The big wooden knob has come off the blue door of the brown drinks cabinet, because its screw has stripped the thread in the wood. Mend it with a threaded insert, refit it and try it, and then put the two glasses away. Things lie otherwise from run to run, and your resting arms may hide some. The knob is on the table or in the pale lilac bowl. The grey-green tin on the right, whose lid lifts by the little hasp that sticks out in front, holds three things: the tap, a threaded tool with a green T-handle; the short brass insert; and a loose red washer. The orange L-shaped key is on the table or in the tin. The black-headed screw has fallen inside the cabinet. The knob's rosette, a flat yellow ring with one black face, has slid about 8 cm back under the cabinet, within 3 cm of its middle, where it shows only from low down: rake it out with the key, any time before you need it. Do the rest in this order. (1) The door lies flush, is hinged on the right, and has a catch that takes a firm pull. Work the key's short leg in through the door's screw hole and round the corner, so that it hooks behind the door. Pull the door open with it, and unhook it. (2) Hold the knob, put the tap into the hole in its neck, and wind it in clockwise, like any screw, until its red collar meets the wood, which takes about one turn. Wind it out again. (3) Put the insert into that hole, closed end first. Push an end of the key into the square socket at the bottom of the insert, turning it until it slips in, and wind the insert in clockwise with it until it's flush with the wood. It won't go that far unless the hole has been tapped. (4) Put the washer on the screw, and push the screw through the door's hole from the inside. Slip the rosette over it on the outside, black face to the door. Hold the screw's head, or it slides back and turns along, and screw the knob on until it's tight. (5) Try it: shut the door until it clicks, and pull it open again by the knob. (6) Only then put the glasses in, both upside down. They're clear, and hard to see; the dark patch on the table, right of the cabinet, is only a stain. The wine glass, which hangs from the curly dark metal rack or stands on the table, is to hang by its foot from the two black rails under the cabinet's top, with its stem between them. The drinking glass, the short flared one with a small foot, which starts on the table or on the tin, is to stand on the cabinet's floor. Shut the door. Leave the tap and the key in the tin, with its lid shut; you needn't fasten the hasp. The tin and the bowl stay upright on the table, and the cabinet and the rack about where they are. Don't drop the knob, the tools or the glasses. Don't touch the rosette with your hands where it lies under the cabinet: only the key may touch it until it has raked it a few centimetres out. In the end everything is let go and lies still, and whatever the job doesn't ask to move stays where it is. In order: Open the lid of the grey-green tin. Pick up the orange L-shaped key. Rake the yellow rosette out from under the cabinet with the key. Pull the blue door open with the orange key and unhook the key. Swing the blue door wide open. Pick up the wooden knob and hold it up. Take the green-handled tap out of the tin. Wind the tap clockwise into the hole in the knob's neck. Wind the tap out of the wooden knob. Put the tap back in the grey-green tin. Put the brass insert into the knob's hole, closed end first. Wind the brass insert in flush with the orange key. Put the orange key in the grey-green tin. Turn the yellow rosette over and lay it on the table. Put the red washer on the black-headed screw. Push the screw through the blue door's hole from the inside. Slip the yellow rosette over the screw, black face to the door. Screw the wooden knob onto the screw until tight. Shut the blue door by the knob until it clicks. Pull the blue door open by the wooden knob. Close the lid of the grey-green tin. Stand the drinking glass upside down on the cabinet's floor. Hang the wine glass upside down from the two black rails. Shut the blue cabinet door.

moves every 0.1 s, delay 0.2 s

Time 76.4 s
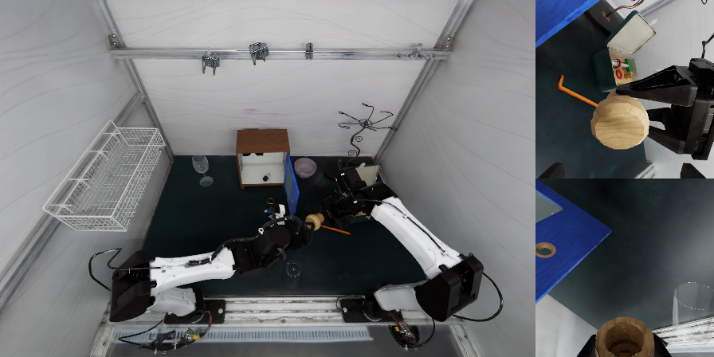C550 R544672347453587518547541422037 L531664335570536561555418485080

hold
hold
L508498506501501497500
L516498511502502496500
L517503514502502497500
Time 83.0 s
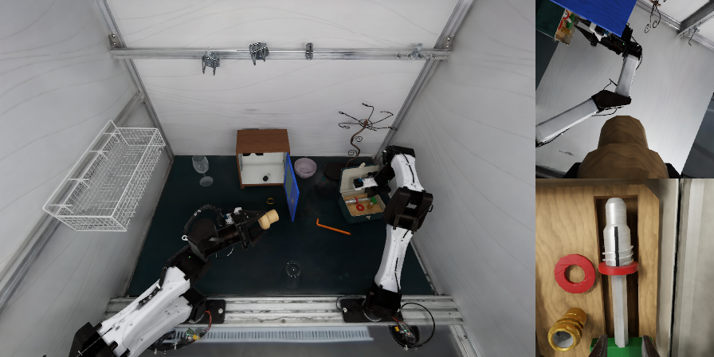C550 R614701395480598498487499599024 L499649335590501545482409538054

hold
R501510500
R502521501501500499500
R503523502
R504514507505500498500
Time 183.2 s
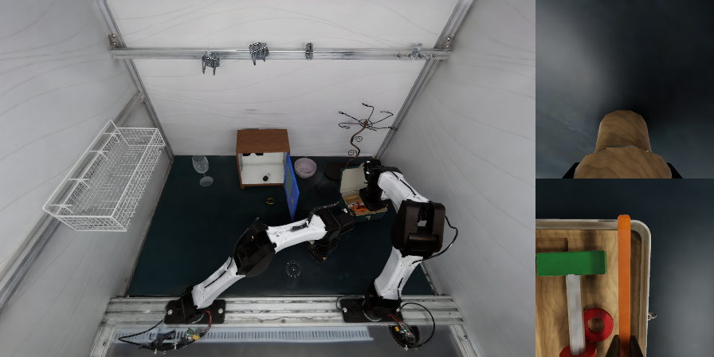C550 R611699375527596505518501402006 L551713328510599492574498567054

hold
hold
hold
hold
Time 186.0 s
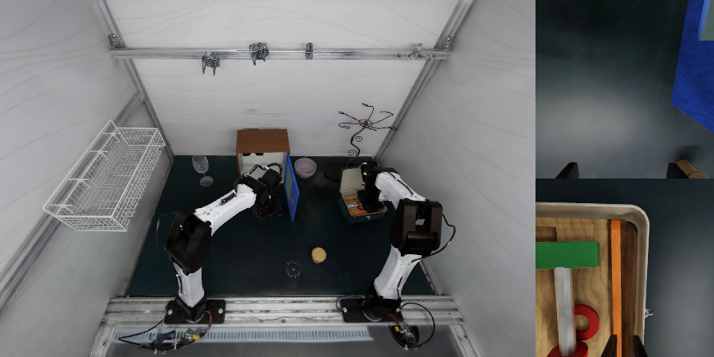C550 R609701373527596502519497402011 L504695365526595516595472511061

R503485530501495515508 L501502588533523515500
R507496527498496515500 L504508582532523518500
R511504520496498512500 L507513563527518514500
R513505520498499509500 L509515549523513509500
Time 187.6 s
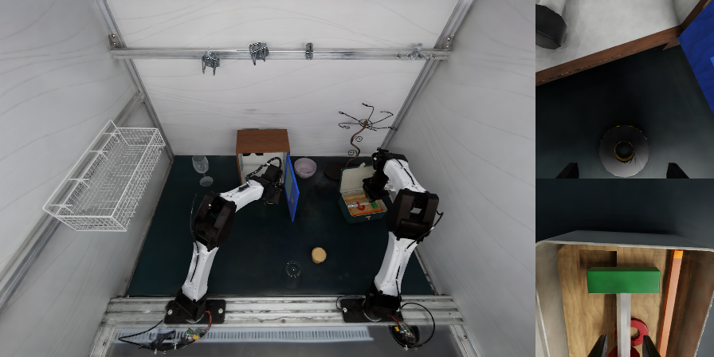C550 R614699386509600501521499402025 L504711400514588546595501469061

R500498502 L501491503
R500498501 L501492502
R500498501 L501493500
L501494499
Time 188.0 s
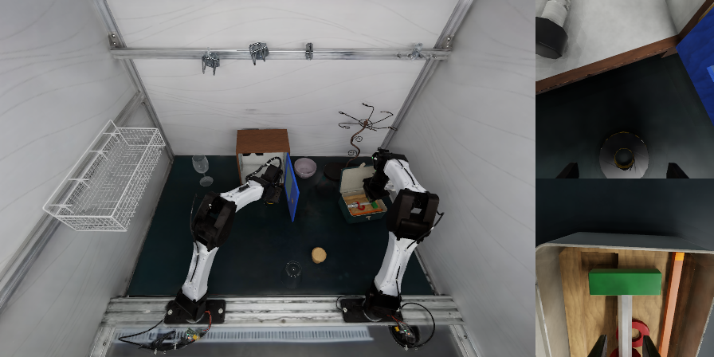C550 R614699387509600502521500402025 L504711402515587548595501469061

L500494499
L500497499
hold
L500503498
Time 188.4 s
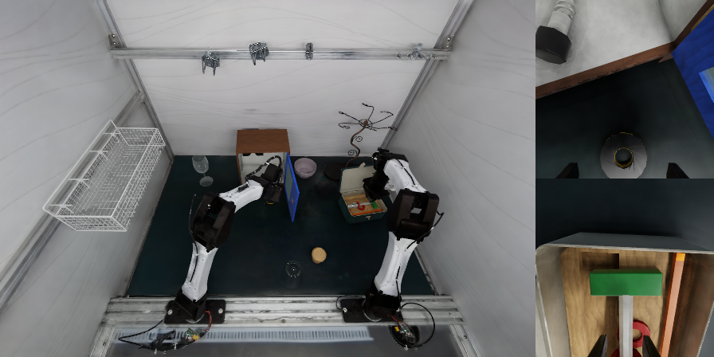C550 R614699387509600502521500402025 L504709402515586549595501469061

L500504498
L500503498
L500503499
L501502499
hold
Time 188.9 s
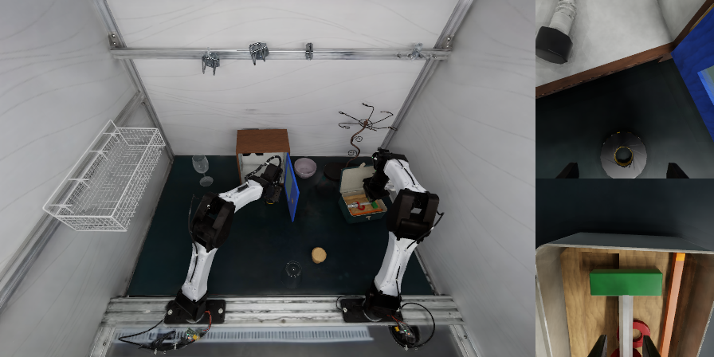C550 R614699387509600502521500402025 L504709402516586549595500469061

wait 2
R500510502501500497500 L500511501
R501521504503500494500 L501521502
R501526502502500495500 L501526501
R500523500501500495500 L502529500
R499513502501500496500 L502530501
R499509500 L501529501
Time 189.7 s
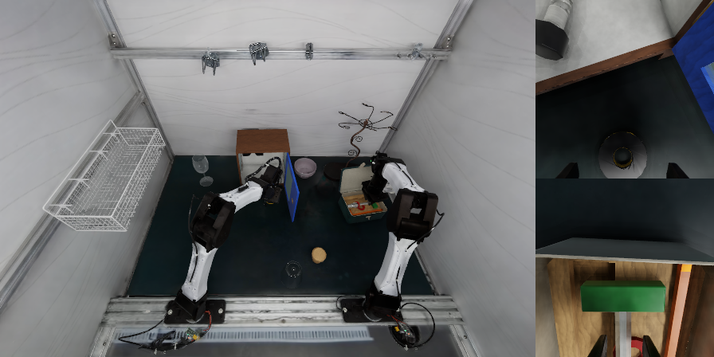C550 R615705386511599503521500402025 L504711401516586549595500469061

R499507498 L501526501
R499506496 L500523501
R499505496 L501519501
R499504496 L500518501
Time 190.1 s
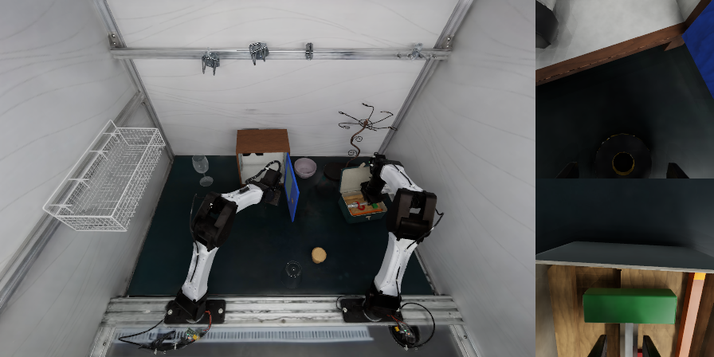C550 R615707387513599504522502402025 L504715401516586549595500469061

R499504496 L501517501
R499503496 L500517500
R498502497 L500517500
R499500498 L500517500
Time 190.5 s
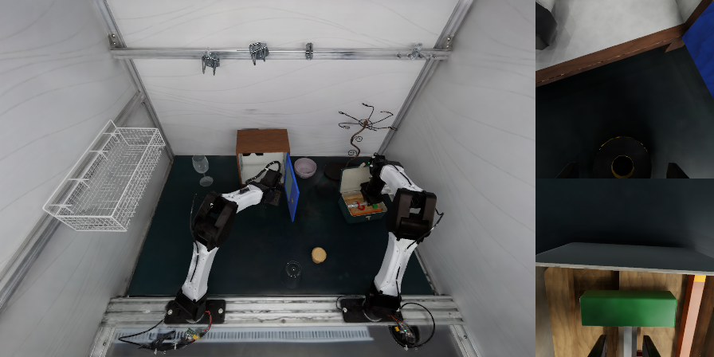C550 R615707387514599504521501402025 L504715401517585550595500469061

R499500499500500500492 L499516499
R500499499500500500492 L500509499
R500500500500500500486
R500500500500500500488
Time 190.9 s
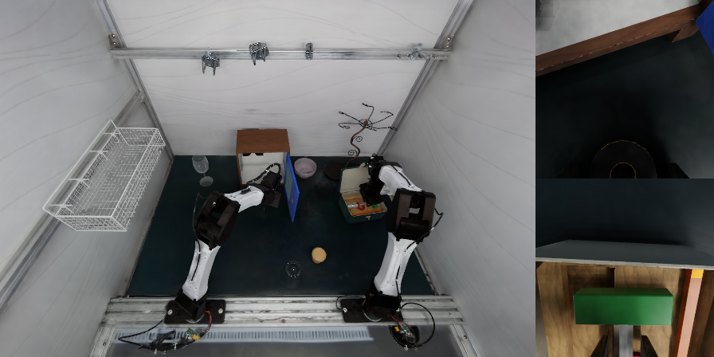C550 R614708386514599503522500402020 L504719401516586548595500469061

R500500500499500500491
R500500500499500501491
R500500500499500501495
R500500500500500500495
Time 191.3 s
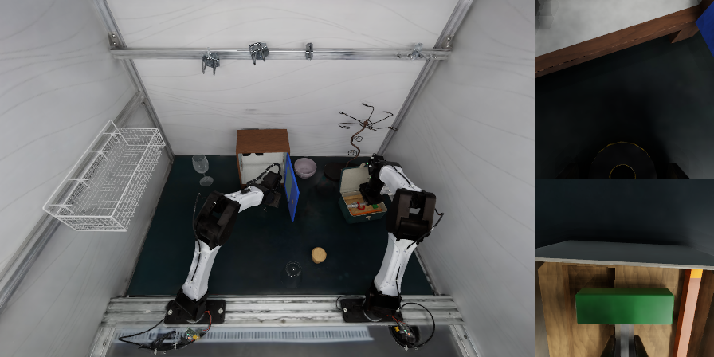C550 R614707386515599504521500402012 L504719401516586549595500469061

R500500500500500500495 L499501500499500501492
L499501500499500501492
L500501500499500501484
L500501500499500501484
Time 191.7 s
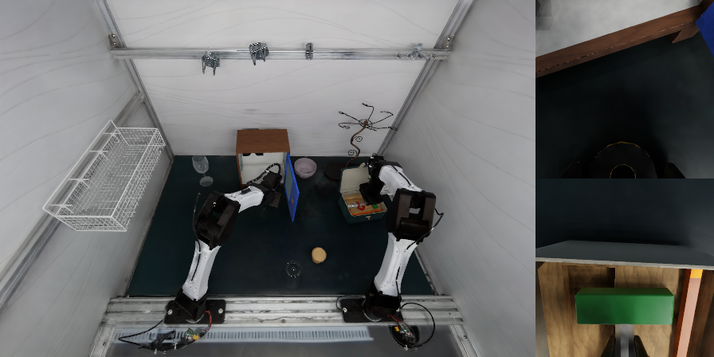C550 R614707386515599504521500402012 L504719401516586549595500469055

L500501499499500501484
L500500499499500500484
L499501499499500500492
L499501499499500500492
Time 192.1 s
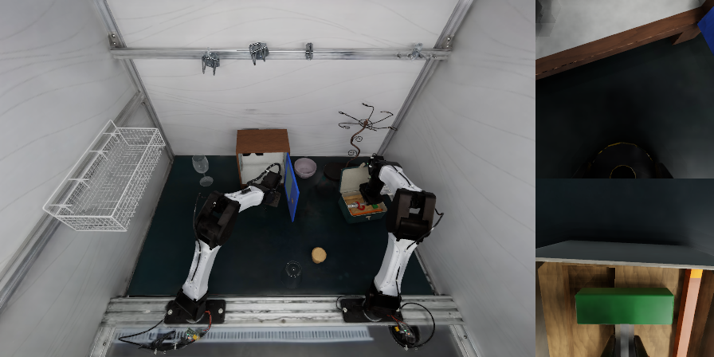C550 R614707386515599504521500402012 L504719402515586549595501469044

L500500499499500500492
hold
R502498500498501499490
R503495501496501499490
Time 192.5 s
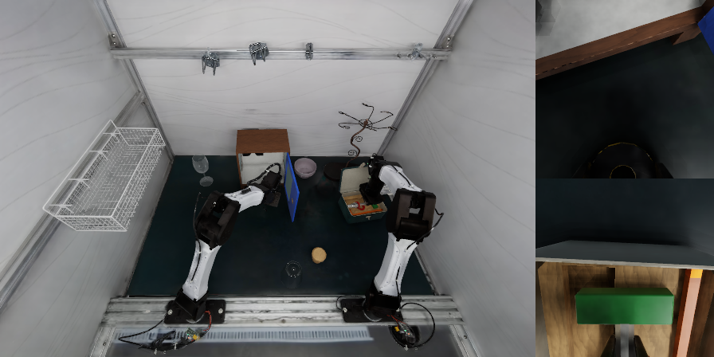C550 R614707386515599504521500402012 L504719402515586549595501469044

R507495509498503495490 L499478498
R510501516499505493490 L498455497500499500490
R508507515499505493490 L495449489
R505507513499504493490 L493445484503498498490
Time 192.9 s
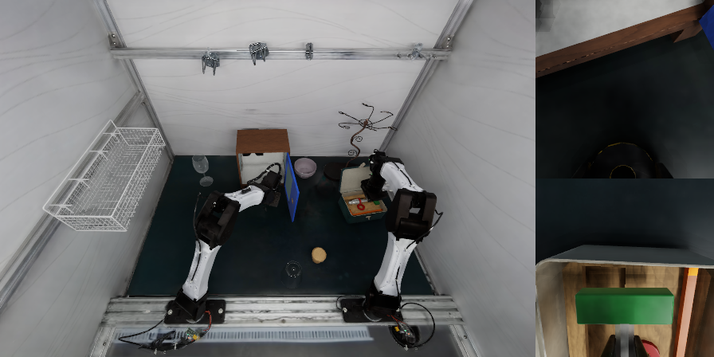C550 R616703389517598505520502402012 L504719401514587547595501469044

R503506507499503495490 L490448465507498496490
R502506504499502497490 L489457448509498495490
R502508501 L489468433508499495490
R502509500 L493471434509498494490
